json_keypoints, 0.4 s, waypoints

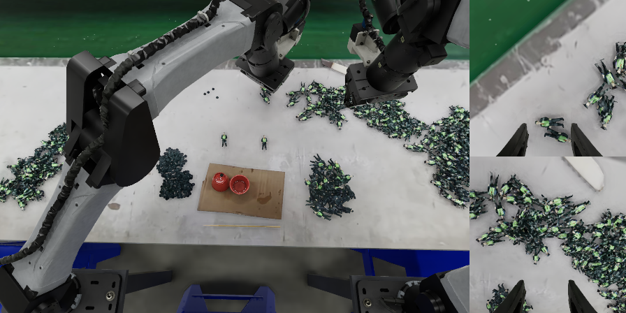R 361 -234 81, 12 3 -99, 20 -98 0, 45. L 440 -61 35, 24 -19 -95, -62 -79 0, 45. Camera 58 -4 548, 36 3 -93, 2 -100 -2
{"right": {"points": [347.2, -237.0, 200.3, 354.7, -202.0, 81.2, 367.9, -265.9, 81.1]}, "left": {"points": [410.7, -38.5, 149.2, 420.1, -86.6, 35.0, 460.0, -35.9, 35.2]}}

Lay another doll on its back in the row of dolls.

{"right": {"points": [347.1, -236.2, 200.1, 354.6, -201.8, 80.8, 367.7, -266.0, 81.1]}, "left": {"points": [408.9, -37.9, 132.9, 414.7, -83.3, 17.3, 454.8, -31.7, 17.5]}}
